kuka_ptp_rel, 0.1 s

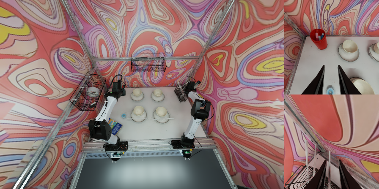R joints -15 118 92 0 33 28, 544 -543 196, 59 -72 -37, -80 -56 -21, 29. L joints -7 88 84 -36 -6 -5, 447 271 264, 77 1 -64, 1 -100 0, 30. Camera -125 76 882, 64 -2 -76, -3 -100 0

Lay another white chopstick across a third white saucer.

R: PTP_REL {A1 0.04, A2 -0.10, A3 -0.15, A4 0.01, A5 0.04, A6 0.01}
R: GRIP(29.9)
L: GRIP(30.4)
